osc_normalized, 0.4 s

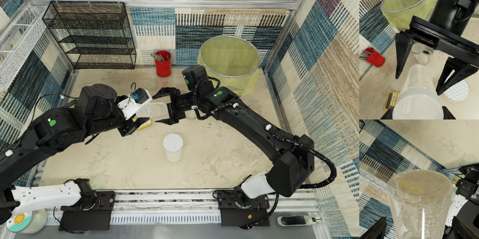R 253 26 282, 7 88 -47, -83 -21 -52, 78. L 215 69 324, 58 -56 -60, -80 -52 -30, 55. Camera -129 -45 842, 52 -1 -85, -1 -100 1

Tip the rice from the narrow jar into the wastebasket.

[0.006, 0.067, -0.036, 0.003, -0.002, -0.003, -0.67, 0.000, 0.000, 0.000, 0.000, 0.000, 0.000, 0.69]
